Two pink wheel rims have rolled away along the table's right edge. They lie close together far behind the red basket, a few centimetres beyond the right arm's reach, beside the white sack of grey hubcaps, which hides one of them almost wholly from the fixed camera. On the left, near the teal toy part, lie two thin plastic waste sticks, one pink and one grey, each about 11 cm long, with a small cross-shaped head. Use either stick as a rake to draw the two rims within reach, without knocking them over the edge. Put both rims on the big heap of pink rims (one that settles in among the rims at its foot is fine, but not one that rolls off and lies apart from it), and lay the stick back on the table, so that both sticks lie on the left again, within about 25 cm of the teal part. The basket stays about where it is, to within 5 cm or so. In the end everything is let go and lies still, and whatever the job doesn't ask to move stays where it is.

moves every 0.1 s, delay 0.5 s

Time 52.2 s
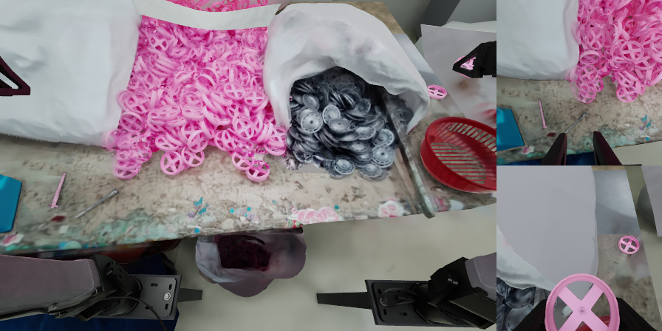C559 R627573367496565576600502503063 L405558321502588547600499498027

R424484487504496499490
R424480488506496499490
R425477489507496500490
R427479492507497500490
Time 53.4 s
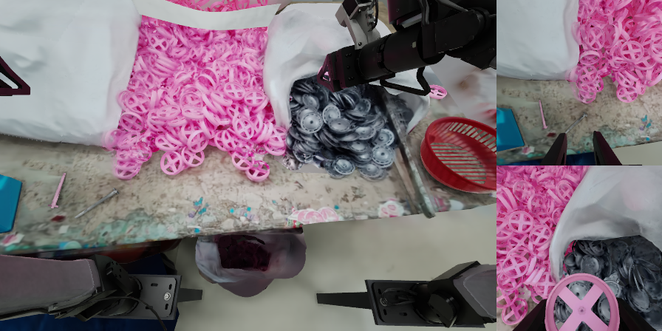C559 R539575353471571564591500541063 L405557321502588548600499498027

R443502528507498504490
R459503525506501503490
R472505521505502502490
R485505516504504502490
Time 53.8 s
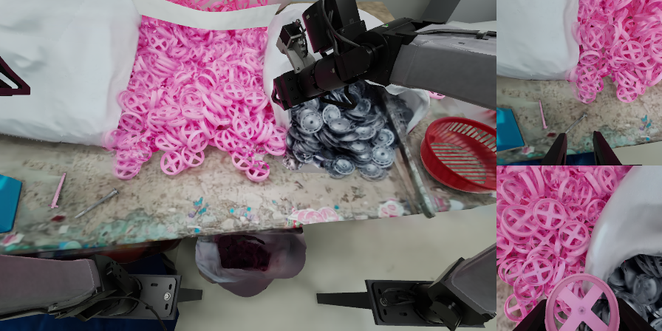C559 R516589356465574557585500552063 L405557321502588548600499498027

R491505514504504502490
R494501513505505503490
R495500512506504503490
R496502511506504503490
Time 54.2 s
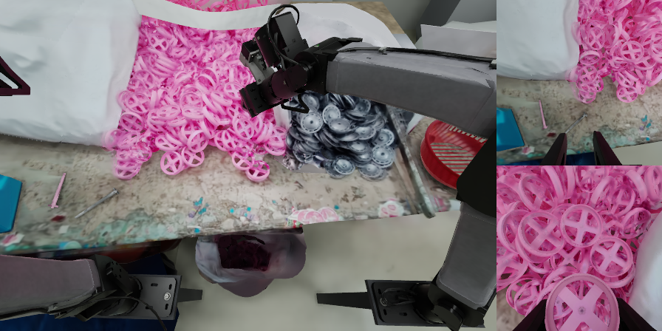C559 R501599360462576553582500558063 L405557321502588548600499498027

R497507509505504502490
R497505509505504502490
R497502509505504502490
R497499509505504502490
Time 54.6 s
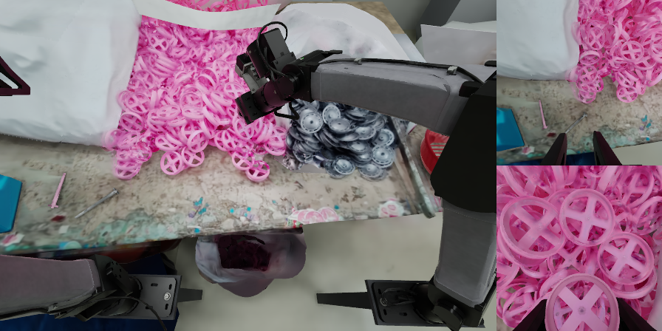C559 R500605362463576553582500557063 L405557321502588548600499498027

R497499509505504502490
R497499509505504502490
R497499509505504502490
R497499509505504502490
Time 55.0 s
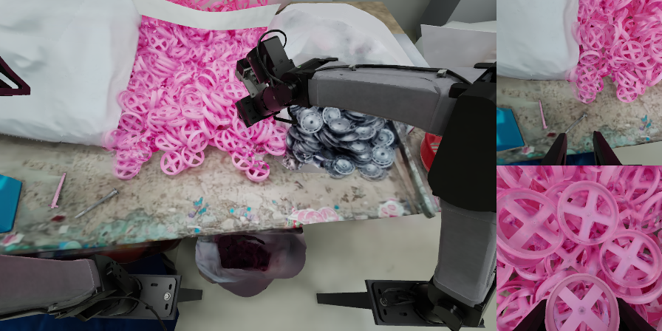C559 R500607362463577553582500557063 L405557321502588548600499498027

R498499509505504502490
R497499509505504502490
R497499509505504502490
R497499509505504502490
R497499509505504502490
R497499509505504502490
R497499509505504502490
R497499509505504502490
R498499509505504502515
R497499509505504502515
R497499509505504502513
R493499506504503503500
R492499506504502503500
R492499506504502503500
R493493504505502503500
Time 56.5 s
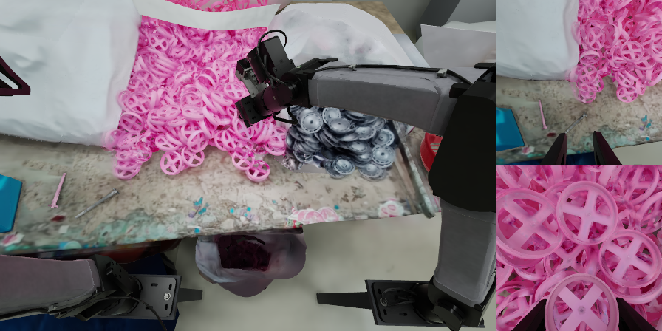C559 R501607362464576554583499556076 L405558321502588547600499498027

R495486502505502504500
R498469497506502504500
R501452492507502505500
R514436487508504505509
R527420483510506506508
R549411483511510507505
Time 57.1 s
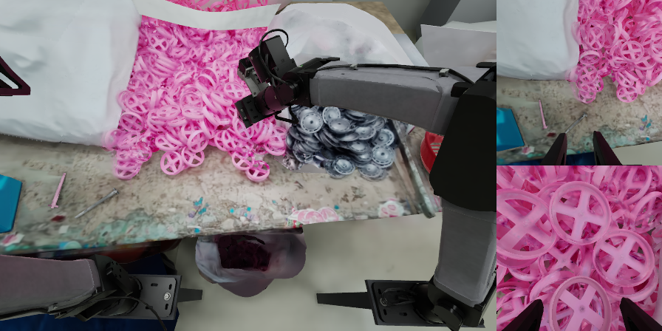C559 R501607363464576554583499556076 L405558321502588547600499498027

R566414485512514506500
R580423487510517505500
R588431489509519504500
R586440489508519503500
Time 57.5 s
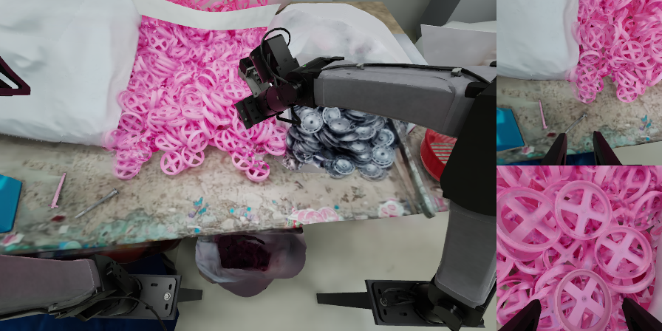C559 R503601359463575555583499556084 L405558321502588547600499498027

R583446487508517502500
R586457491507517501500
R591467494506517500500
R594476497505516500500
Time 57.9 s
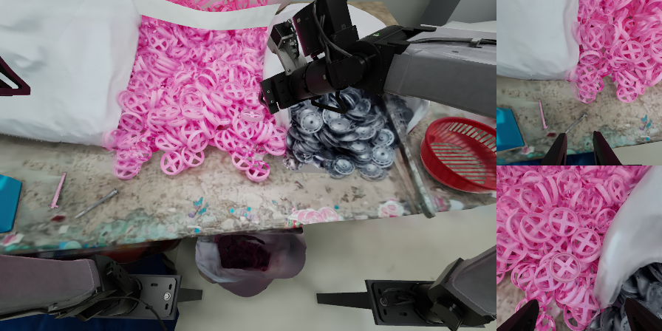C559 R523580353465569564588500548085 L405558321502588548600499498027

R592481498505514500500
R589482498505512500500
R587481498506510500500
R585479498506509500500
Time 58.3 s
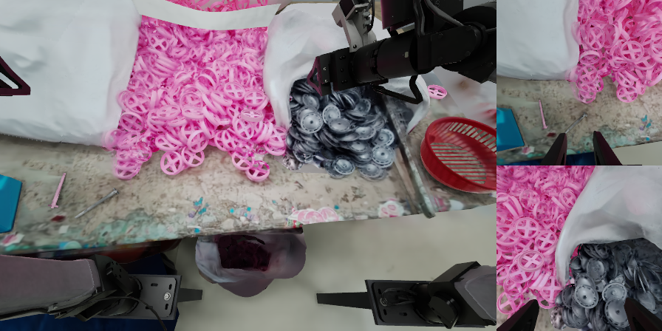C559 R550569352477565572595500531085 L405558321502588548600499498027

R583478497507509499500
R580481500508509499500
R578484505508509498500
R577492514509510498500
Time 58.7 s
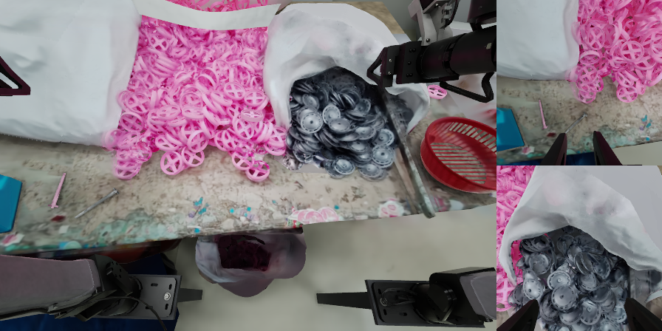C559 R582569354491565575599500512085 L405558321502588548600499498027

R578496522511511496500
R579495527514512495500
R581492529516513493500
R580491533516514492500
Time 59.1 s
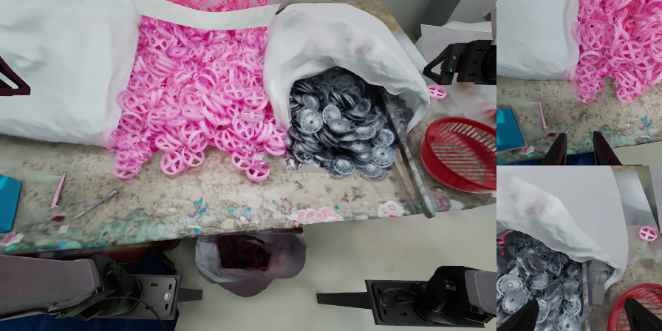C559 R612569352502565576600502497085 L405558321502588548600499498027

R579491536516513492500
R566492546515510492500
R555495552513508492500
R543502562510505493500
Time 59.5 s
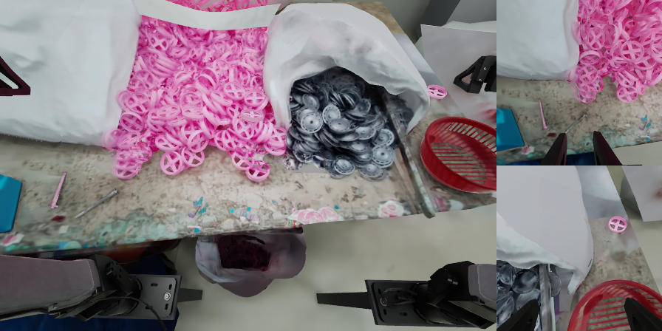C559 R637580357512565575598503482085 L405558321502588548600499498027

R539509566508505494500
R536514569506504495500
R531518569505504496500
R526518563504504496500
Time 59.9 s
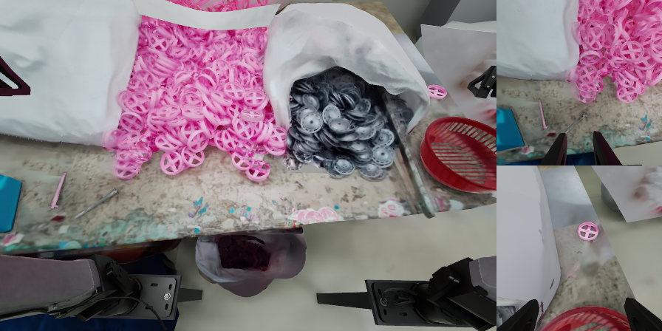C559 R657590367520562576596502473085 L405558321502588548600499498027

R520520554503505497500
R511521541502505498500
R505521534501505499500
R502513524501505499500
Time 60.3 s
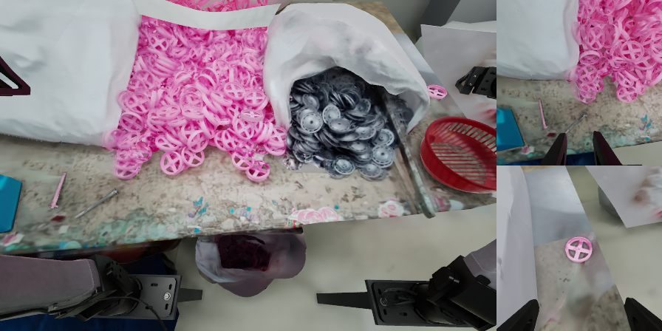C559 R668603388521560577596502473085 L405558321502588548600499498027

R503505519502505498500
R504495511502505498500
R507487507503505498500
R507484505503504498500
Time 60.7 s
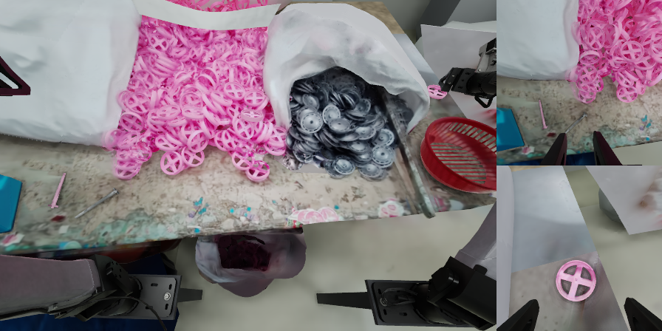C559 R671615403521559577596501473085 L405558321502588548600499498027

R507484505503504498500
R506485505503504498500
R506487504503504498500
R505491503502504498500
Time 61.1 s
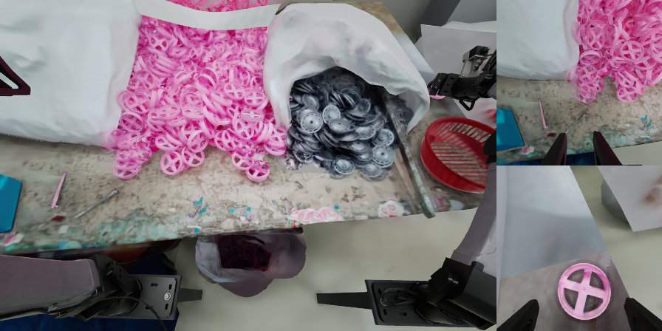C559 R670621406521561577596501472085 L405558321502588548600499498027

R503494502502503498500
R502494503
R500494503
R500495503
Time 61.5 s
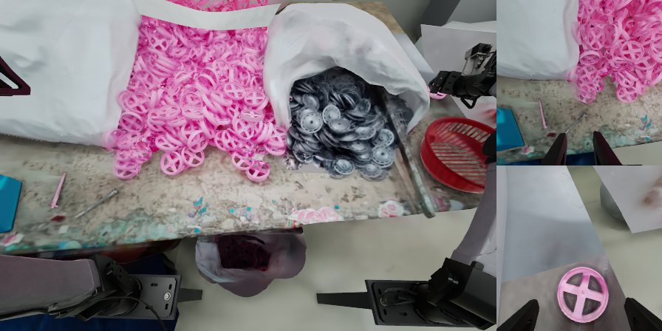C559 R671618407523559577596501471085 L405558321502588548600499498027

R500495503
R501496502
R501497501
hold
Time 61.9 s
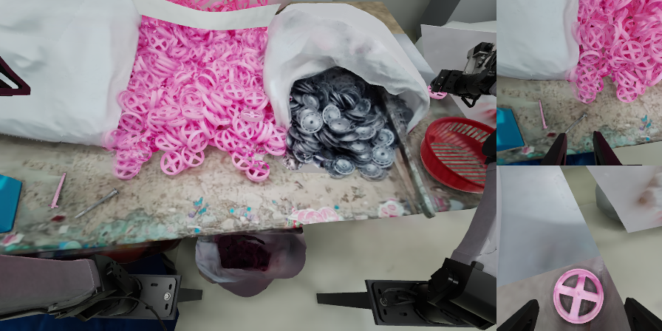C559 R672618407525559576595500468085 L405558321502588548600499498027

hold
hold
hold
R500505502
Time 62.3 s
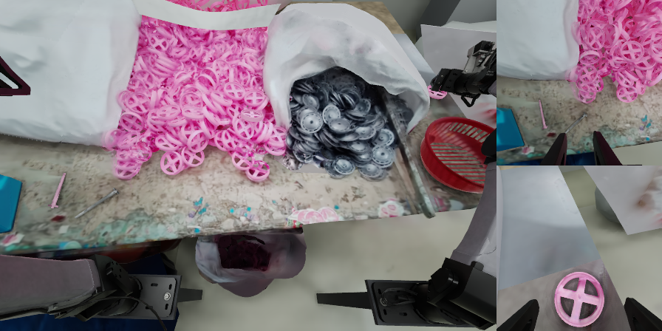C559 R672617408526558577595500468085 L405558321502588548600499498027

R500510505
R501519508
R501529510
R500537507
R499539504
R499528503
R500516502
